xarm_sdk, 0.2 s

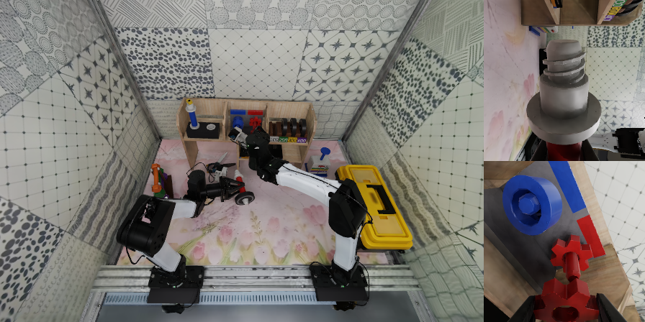R 483 2 307, 99 -5 -16, 11 -46 88, 53. L 303 65 175, 23 -97 -10, 3 -9 100, 26. Camera -122 72 881, 62 -1 -78, 0 -100 1
right.set_servo_cartesian([482.7, 2.2, 307.2, 100.1, -26.6, 82.3])
right.set_gripper_position(498)
left.set_servo_cartesian([303.4, 65.2, 175.4, 95.7, 0.3, 13.3])
left.set_gripper_position(239)

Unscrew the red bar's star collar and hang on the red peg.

right.set_servo_cartesian([485.5, 6.4, 318.4, 99.6, -29.1, 83.6])
right.set_gripper_position(118)
left.set_servo_cartesian([303.5, 65.3, 175.4, 95.7, 0.3, 13.4])
left.set_gripper_position(0)
